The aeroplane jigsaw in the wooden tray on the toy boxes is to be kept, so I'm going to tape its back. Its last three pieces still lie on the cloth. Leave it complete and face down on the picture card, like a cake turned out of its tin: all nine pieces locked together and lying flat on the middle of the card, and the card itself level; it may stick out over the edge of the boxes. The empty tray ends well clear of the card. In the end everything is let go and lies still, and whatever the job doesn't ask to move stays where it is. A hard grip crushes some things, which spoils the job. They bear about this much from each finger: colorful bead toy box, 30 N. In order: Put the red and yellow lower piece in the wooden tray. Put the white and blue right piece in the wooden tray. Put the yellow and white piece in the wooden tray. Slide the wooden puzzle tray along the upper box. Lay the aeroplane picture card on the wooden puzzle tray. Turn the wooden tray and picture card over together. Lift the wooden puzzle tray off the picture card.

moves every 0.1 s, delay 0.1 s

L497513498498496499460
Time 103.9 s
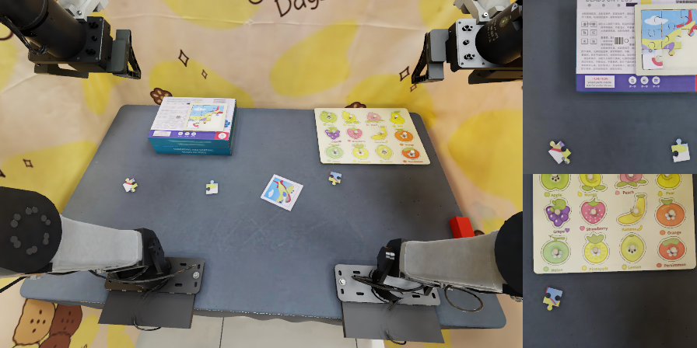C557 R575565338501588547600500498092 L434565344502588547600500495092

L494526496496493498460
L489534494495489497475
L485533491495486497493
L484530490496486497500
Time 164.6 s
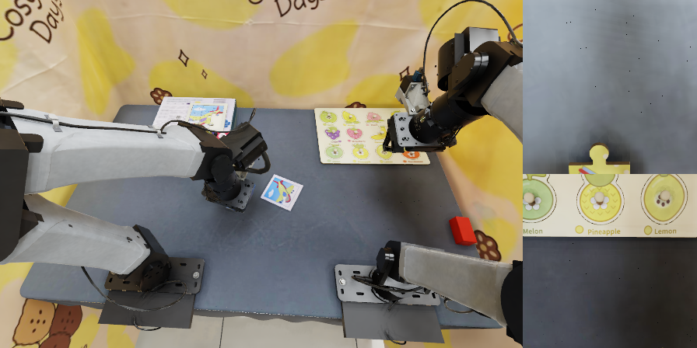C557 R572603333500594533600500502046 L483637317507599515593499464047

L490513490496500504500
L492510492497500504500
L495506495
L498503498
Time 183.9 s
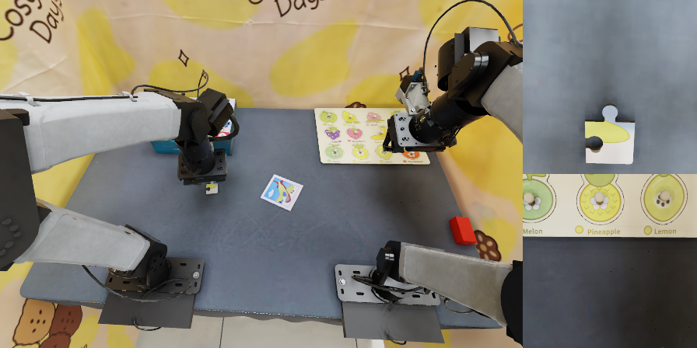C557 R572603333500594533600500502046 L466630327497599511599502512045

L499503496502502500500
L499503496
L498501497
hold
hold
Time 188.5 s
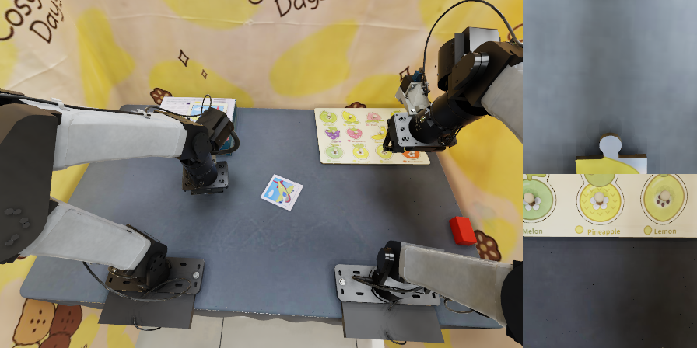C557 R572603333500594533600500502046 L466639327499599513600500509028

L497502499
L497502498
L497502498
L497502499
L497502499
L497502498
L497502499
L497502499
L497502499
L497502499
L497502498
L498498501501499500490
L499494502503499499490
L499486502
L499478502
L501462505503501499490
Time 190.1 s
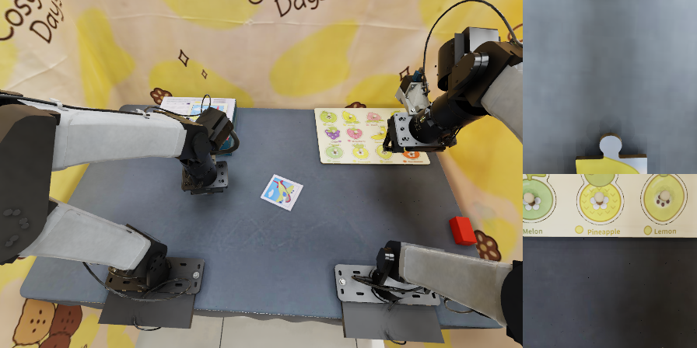C557 R572603333500594533600500502046 L465639325497599511600502509028

L505449513505502498490
L510437528508504496490
L511432535508505496490
L511440547507507497490
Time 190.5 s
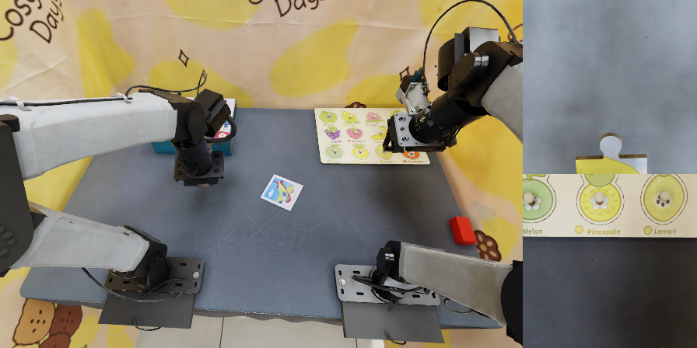C557 R572603333500594533600500502046 L465624328497599510600503508028

L512450555505508497490
L511467554503508498490
L510475549502509498490
L510480544502508498490
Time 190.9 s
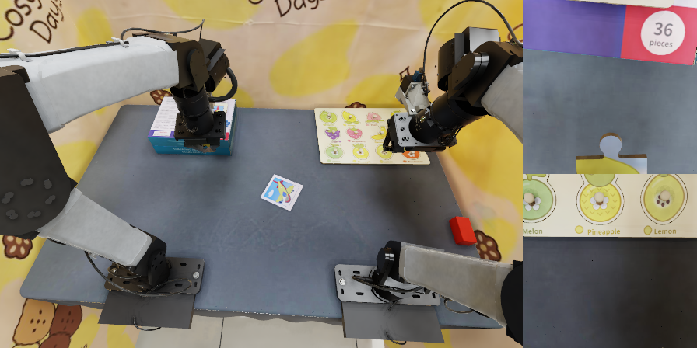C557 R572603333500594533600500502046 L467614345497599512600503503028

L510483544502508498490
L510485543502507497490
L509487540502507497490
L508488529502506497490
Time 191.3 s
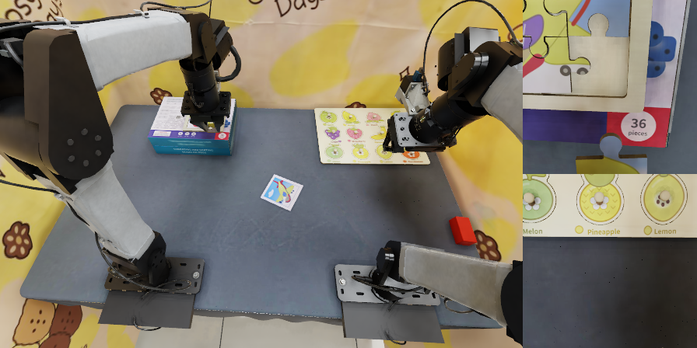C557 R572603333500594533600500502046 L469612359497599511600504498028

L508490524503505497490
L508491521503504497490
L507492521502503497490
L506492519502503497490
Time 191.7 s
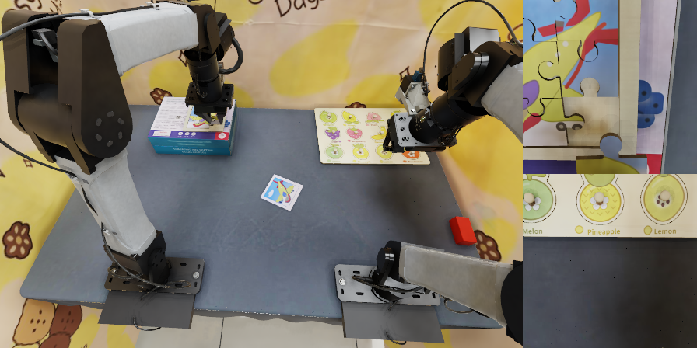C557 R572603333500594533600500502046 L469613365497599510600504495028

L506491515502502497490
L505492509503502497490
L504493506503502497490
L502496503502502498490
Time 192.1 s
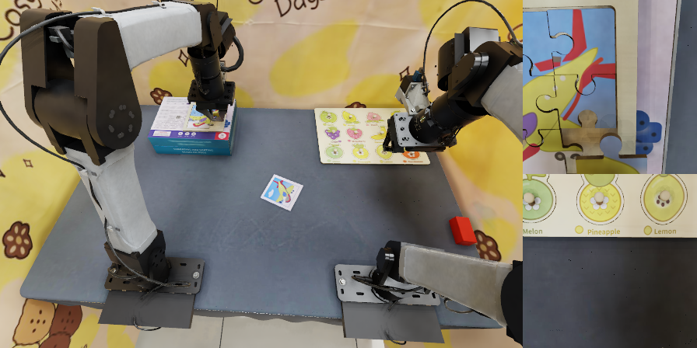C557 R572603333500594533600500502046 L470614367497599510600504494027

L502496503502501498490
L502498502502501498490
L501501501502501498490
hold
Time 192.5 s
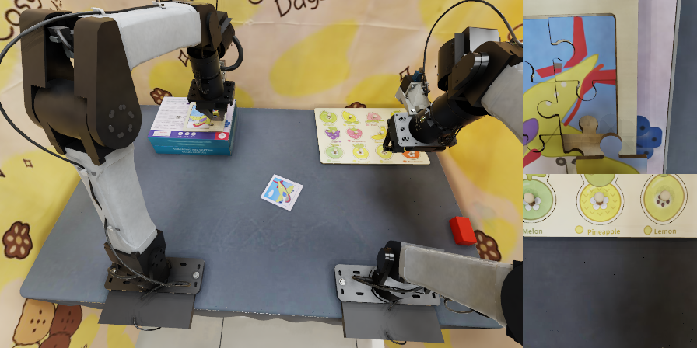C557 R572603333500594533600500502046 L469615368497599511600503494027

L501497499
L502494500502501498490
L503494501502501497490
L503493501502501497490
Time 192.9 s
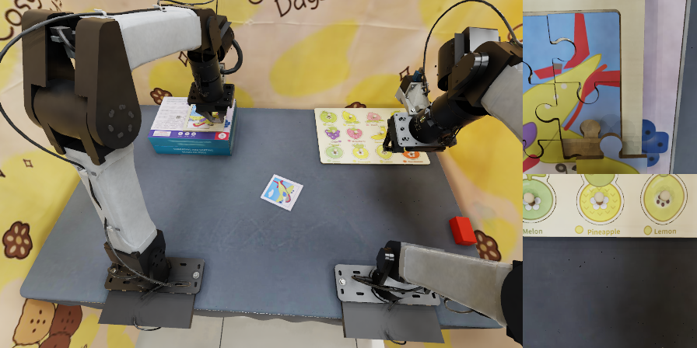C557 R572603333500594533600500502046 L469616367497599511600503494027

L503493501502501498490
L503493500
L502493500
L502493501
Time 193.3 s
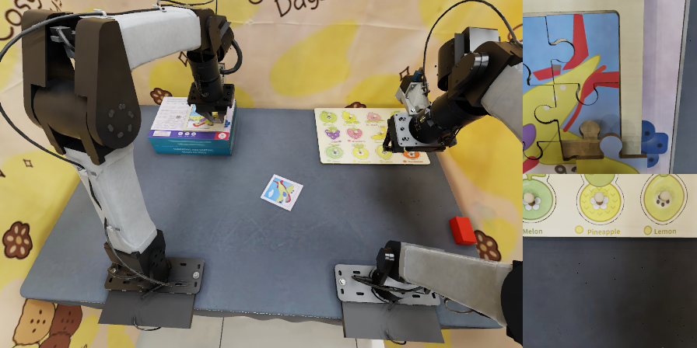C557 R572603333500594533600500502046 L469616368498599510600503494027

L502493501
L501494501
L501496501
L501498501
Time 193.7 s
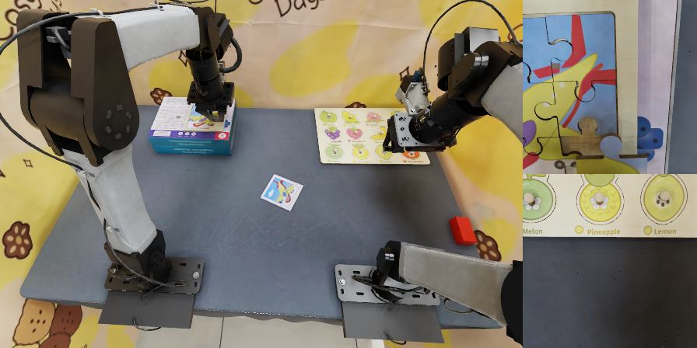C557 R572603333500594533600500502046 L469615368499599512600502493027

hold
hold
L498502500
L496505500
L494508498
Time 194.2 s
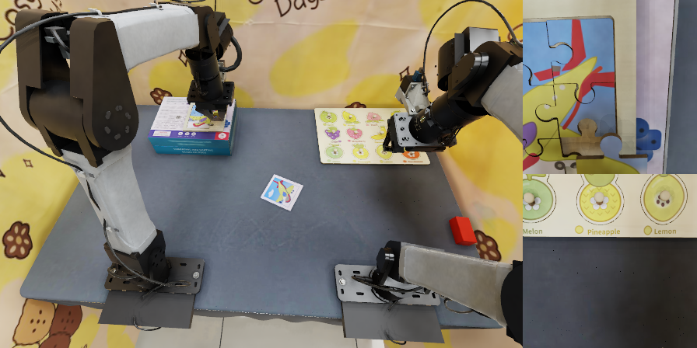C557 R572603333500594533600500502046 L470615368499599514600502493027

L492510496
L491510495498499500490
L492509496
L493507496
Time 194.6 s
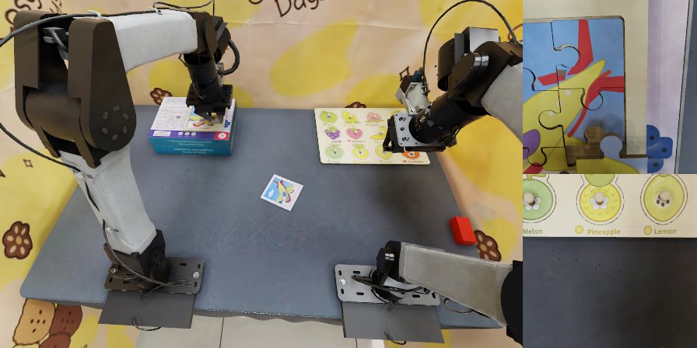C557 R572603333500594533600500502046 L468617368499599513600501493027

L495506496
L496505497
L496504497
L496504497
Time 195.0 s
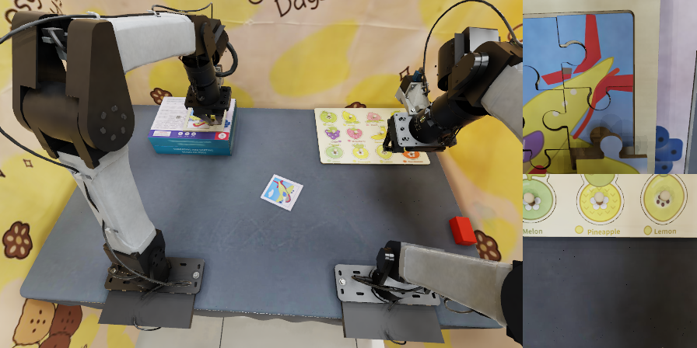C557 R572603333500594533600500502046 L467618368500599513600501493027

L496504497
L497503497
L498502498
L499502499
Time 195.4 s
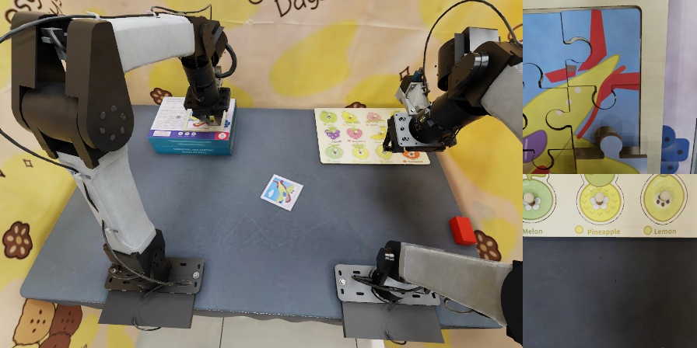C557 R572603333500594533600500502046 L467619367500599512600501494027

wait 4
L499501500500499500490
hold
L499502500
L499502500500498500490
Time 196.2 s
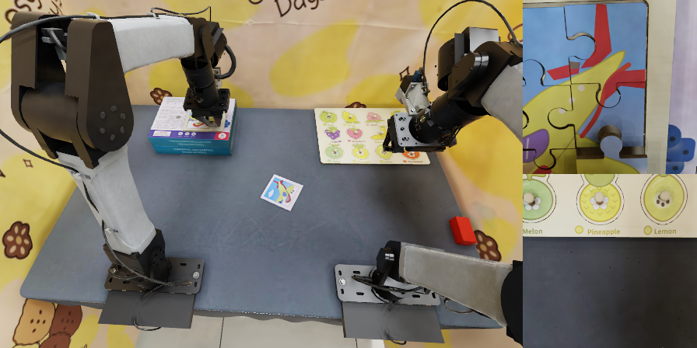C557 R572603333500594533600500502046 L466619367499599512600501494027

hold
hold
hold
hold
L500500500500498500514
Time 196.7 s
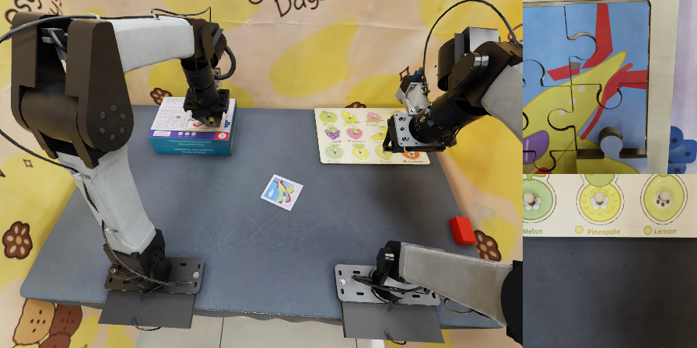C557 R572603333500594533600500502046 L466619367499599512600501494027

L500500500500498500513
L500500500500499500509
hold
hold
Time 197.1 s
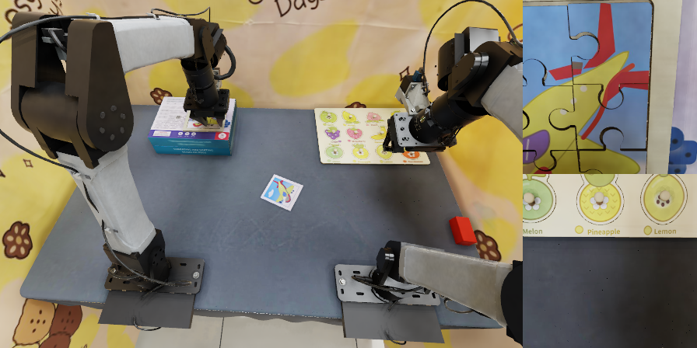C557 R572603333500594533600500502046 L466619367499599512600501495039

hold
L500495499500500500507
L500489498500500500507
L500481494
L500474492
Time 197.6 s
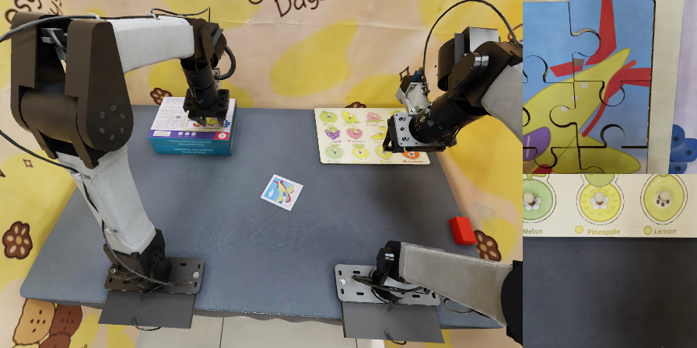C557 R572603333500594533600500502046 L466619365499599510600502496045

L502476497
L503482503504500499500
L504488505
L504491504
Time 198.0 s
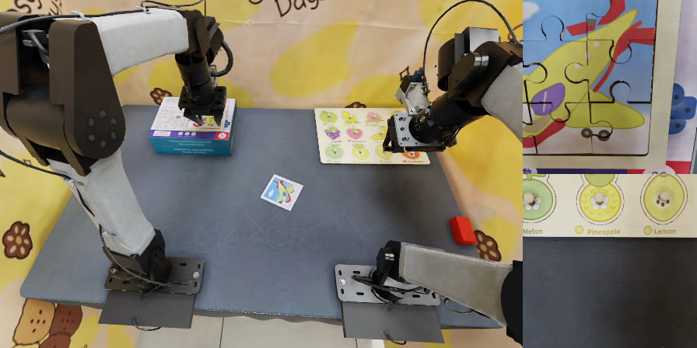C557 R572603333500594533600500502046 L465615363499599510600501497045

L504491504
L504491505
L503493504
L502496503
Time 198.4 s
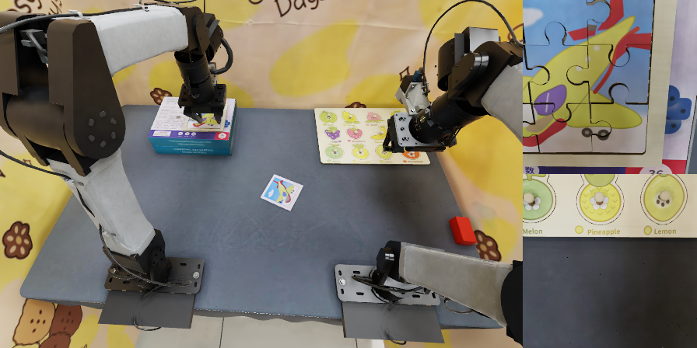C557 R572603333500594533600500502046 L466613364499599512600501497045

hold
hold
hold
hold
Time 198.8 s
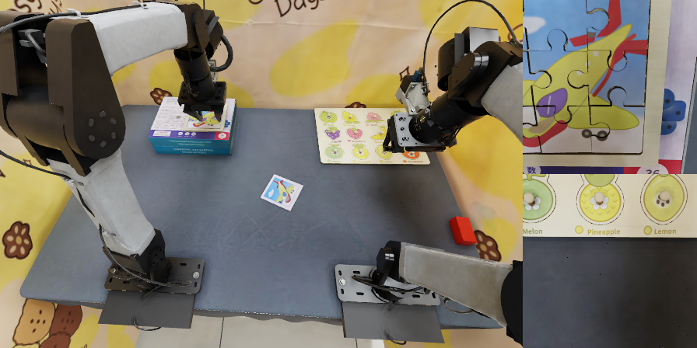C557 R572603333500594533600500502046 L466613364500599512600501497045

hold
L500499503499509501492
L499497507499517503492
L498498512499524504484
L496504514497528505484
L495509514495530505484
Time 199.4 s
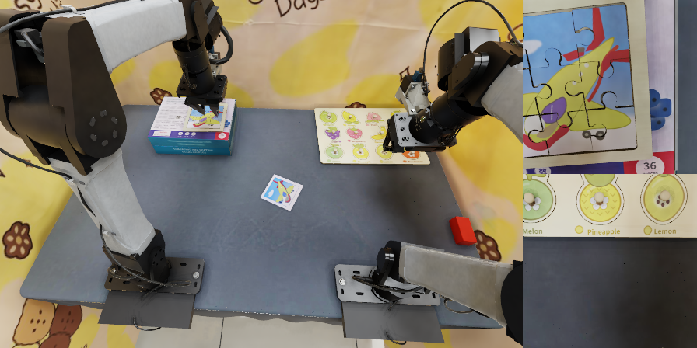C557 R572603333500594533600500502046 L467608367500599514598503480025

L493510515495531505485
L491509516496531505487
L492509515496531504490
L493510515496531504493
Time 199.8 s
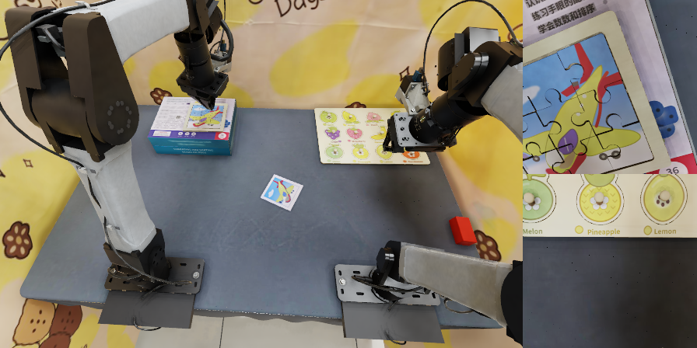C557 R572603333500594533600500502046 L465608372499599512588506453001

L493511515496531504500
L493511515496531504500
L493511514495531503500
L493512515495531503500
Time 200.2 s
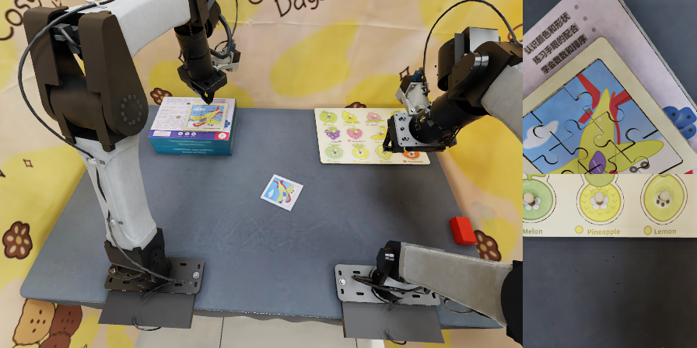C557 R572603333500594533600500502046 L464608377498599510571508430000

L493513515496531503500
L494513515496531503500
L494513514495531503500
L493513515495531502500
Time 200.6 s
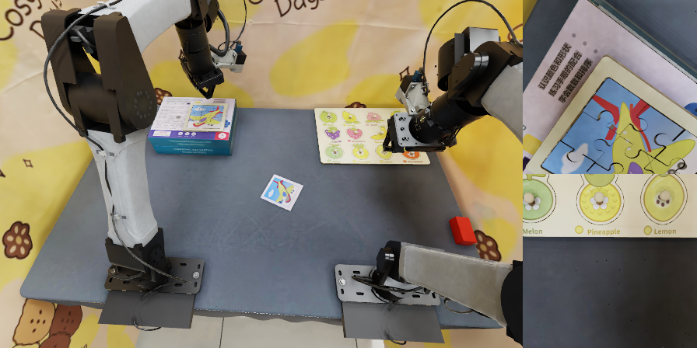C557 R572603333500594533600500502046 L463608382498600510548509413000

L492515515495531502500
L493515514495530502500
L494515512495528501500
L495515510496523501500
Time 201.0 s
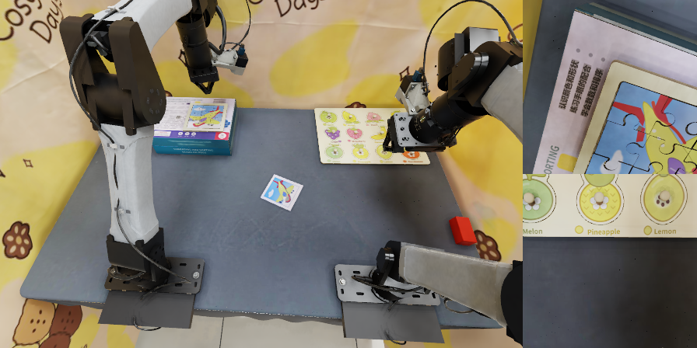C557 R572603333500594533600500502046 L462608386498600508522508403000

L495516509496520500500
L495517508496517500500
L495519508495516500500
L495519507495515500500
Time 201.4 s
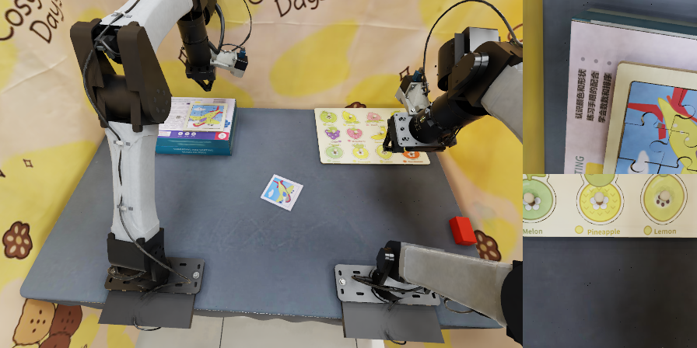C557 R572603333500594533600500502046 L461609389498600508505508400000

L496518504495511500500
L496516502496507500500
L496514500496504499500
L497514500496502499500
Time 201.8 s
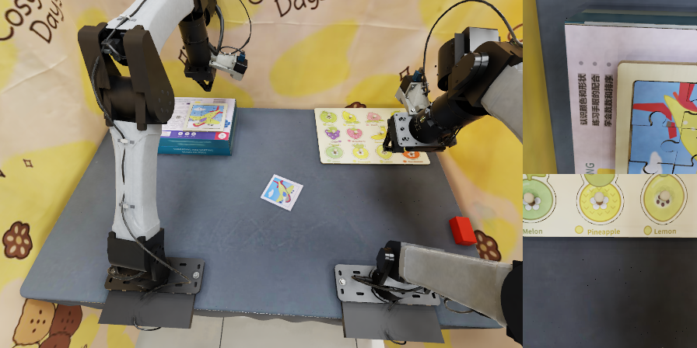C557 R572603333500594533600500502046 L461610390498600507497507400000

L496514500496502499500
L497514501496501499500
L497513500497501499500
L499509500
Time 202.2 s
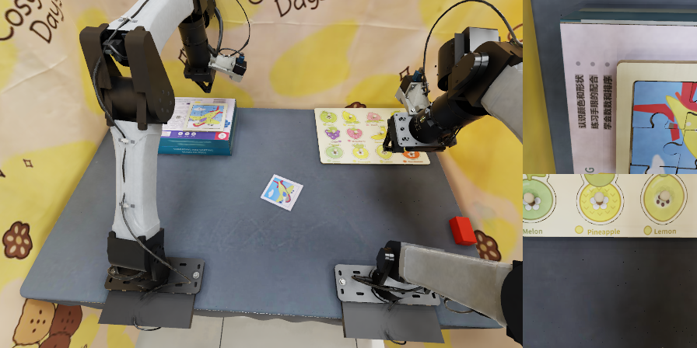C557 R572603333500594533600500502046 L460612390498600505496505400000

L500504498
L500503498
L500503498
L499503498
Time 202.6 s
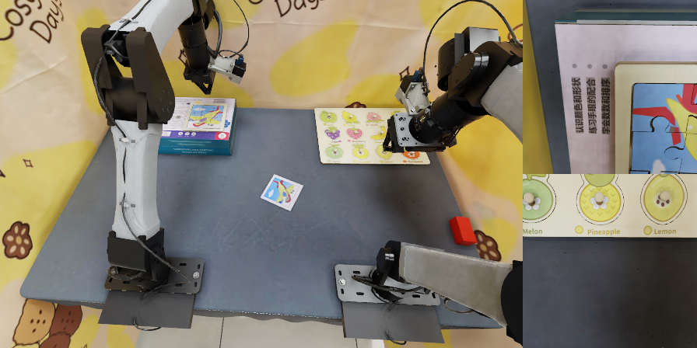C557 R572603333500594533600500502046 L460613390499600505496504400000

L499503498
hold
hold
L500498502
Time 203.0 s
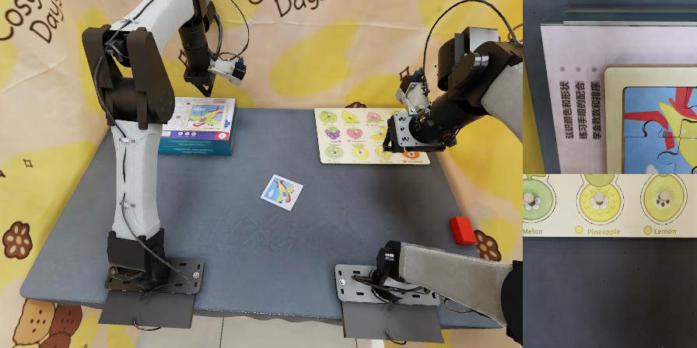C557 R572603333500594533600500502046 L460614389499600503496503400000

L500498501
L500498501
L500498501
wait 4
L498503509499500500500
L496507515
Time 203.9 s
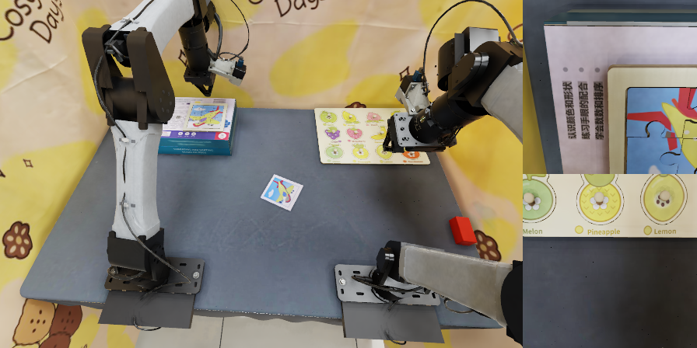C557 R572603333500594533600500502046 L460613390499600504496504400000

L496509516
L497515510498500500500
L499515506497501500500
L500514504
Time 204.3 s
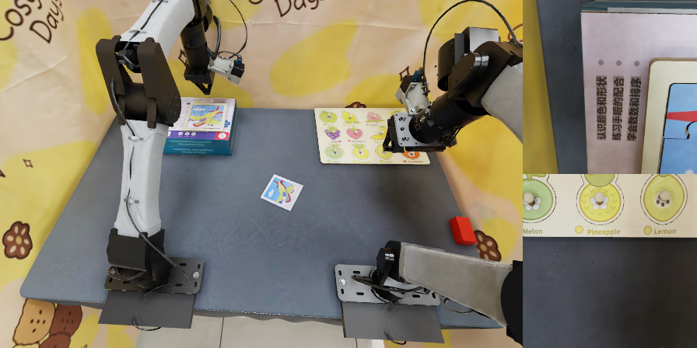C557 R572603333500594533600500502046 L459617394499600503497503400000

L500511503
L500510501
L500513500
L500515499
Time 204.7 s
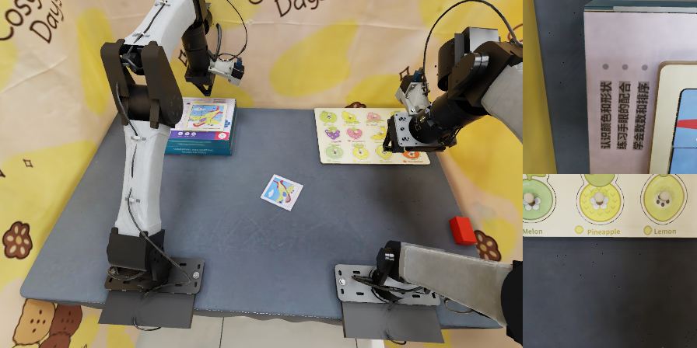C557 R572603333500594533600500502046 L459619395499600502497502400000

L500513496497501500500
L501506497
L500505497
L500505497
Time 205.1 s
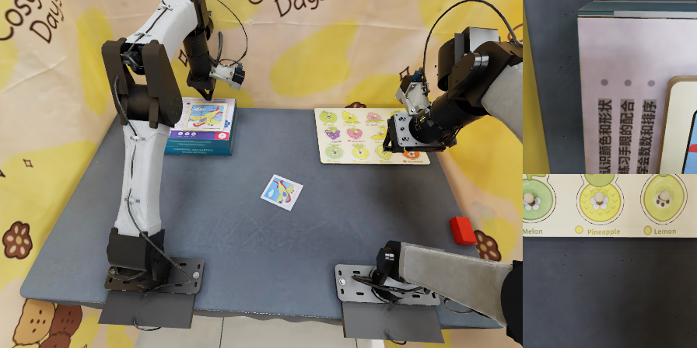C557 R572603333500594533600500502046 L459622395499600501497501400000

L500505497
L501505497
L500505497
L500505497
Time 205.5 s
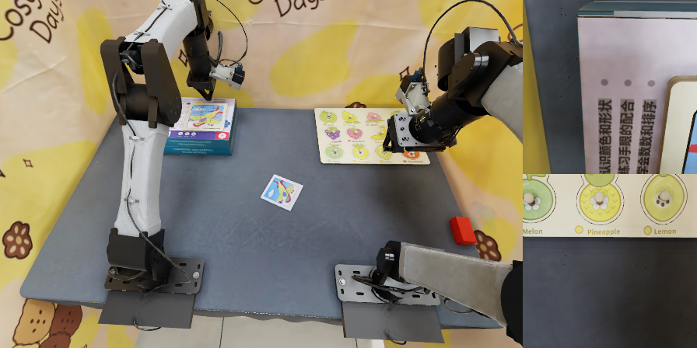C557 R572603333500594533600500502046 L459622395499600502497501400000

L501505498
L501505498
L500505498
L500505498
L500505498
L501504498
L500504498
L501504499
L501504499
L500504499
L500504499
L501504499
L501504499
L500503494
L500503488
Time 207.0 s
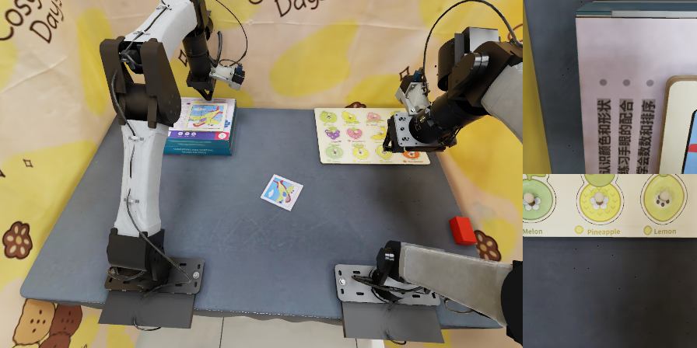C557 R572603333500594533600500502046 L459622395499600502496502400000

L500503482
L500503477497500501500
L499503471495500501500
L498503470495499501500
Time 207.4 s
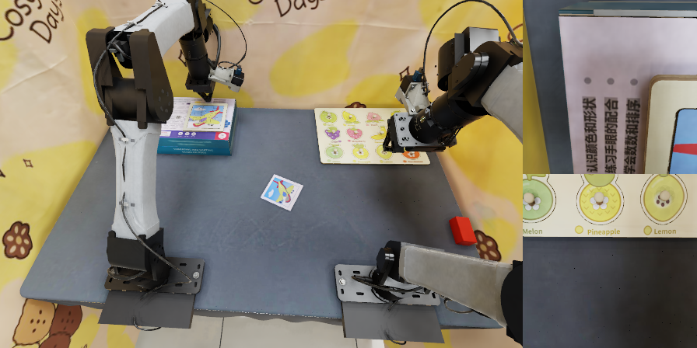C557 R572603333500594533600500502046 L458622392500600505496505400000

L498503471495499501500
L499503471495499501500
L499502477495499501500
L500500500500500500500
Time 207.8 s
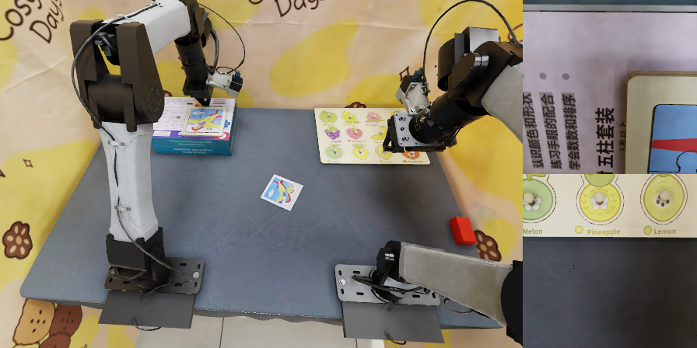C557 R572603333500594533600500502046 L458622388500600505496505400000

L500500500
hold
hold
hold
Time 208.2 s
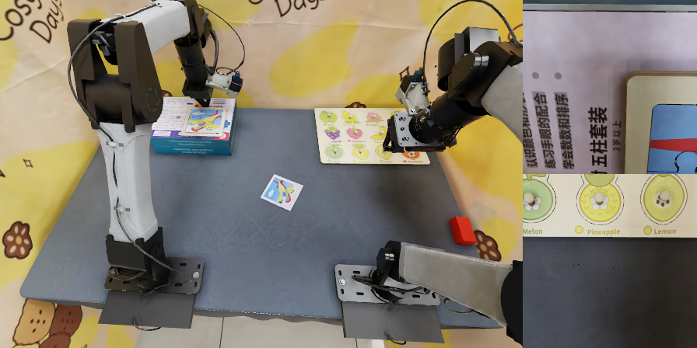C557 R572603333500594533600500502046 L458622387500600505496505400000

L501499499
L501499498
L501499495
L501499493
L501499490
L500499488
L500499486
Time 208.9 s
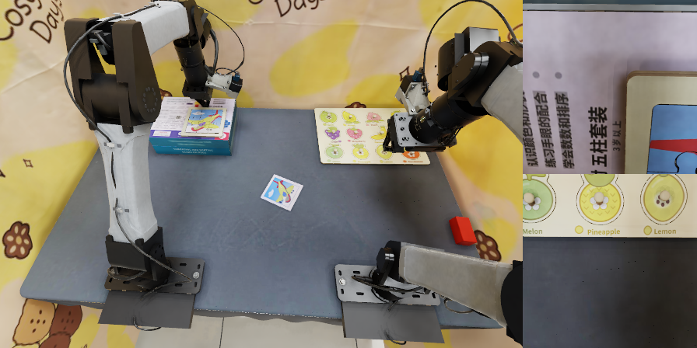C557 R572603333500594533600500502046 L458622387500600507496507400000

L500499484
L499499484497500501500
L499499484
L499499484
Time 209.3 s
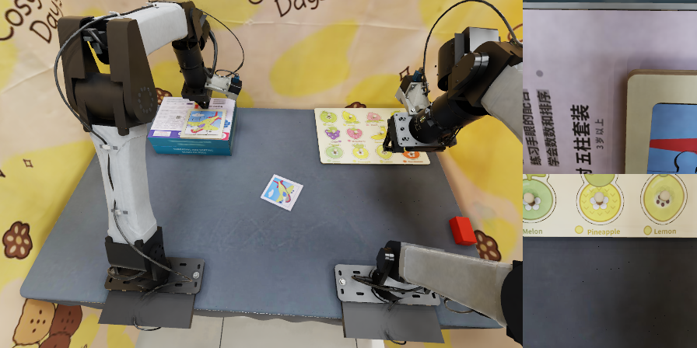C557 R572603333500594533600500502046 L458622385501600507496507400000

L499499484
L500499484
L500499484
L500499483
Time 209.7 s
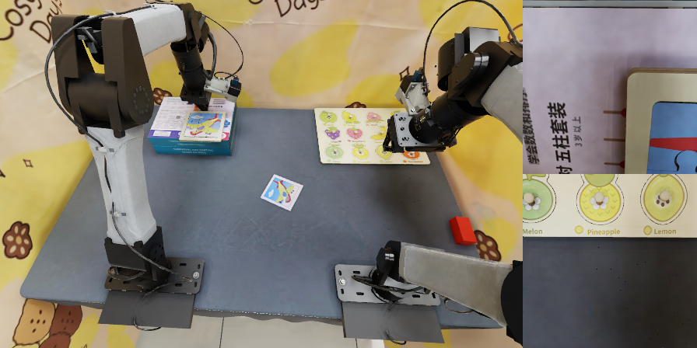C557 R572603333500594533600500502046 L457622383501600507495507400000

L500499483
L500499483
L501499483
L501499486
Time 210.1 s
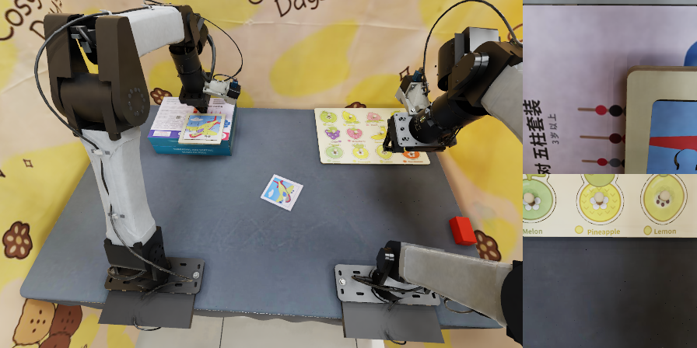C557 R572603333500594533600500502046 L457622380501600507495507400000

L501499488
L501498490
L501498490
L501498490
L501498490
L501498490
L501498490
L501498490
L501498490
L501498490
L501498490
L501498490
L501498489
L501498487
L501498486
